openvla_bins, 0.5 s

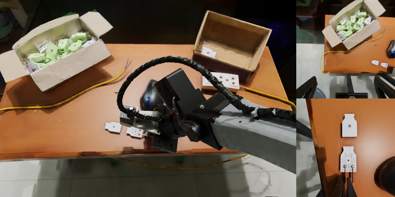R 0 93 544, -51 31 80, 17 -88 45, 8. L -284 -76 314, -3 1 100, 100 -5 3, 93. Camera 553, 2 -46 -89

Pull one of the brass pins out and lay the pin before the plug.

128 128 128 128 128 128 19 128 128 128 128 128 128 255
